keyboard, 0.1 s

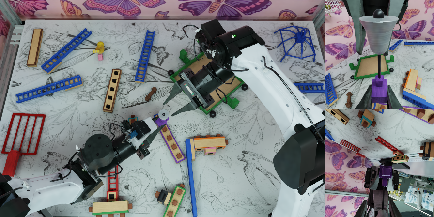R 21 643 285, -72 61 -34, 59 27 -76, 31. L -12 696 262, 79 11 61, 58 20 -79, 21. Camera 866, 0 92 40, 100 0 0

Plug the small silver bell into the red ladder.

R> a1 w2 L> a4 f13 s7 k6 q1 j2 x21
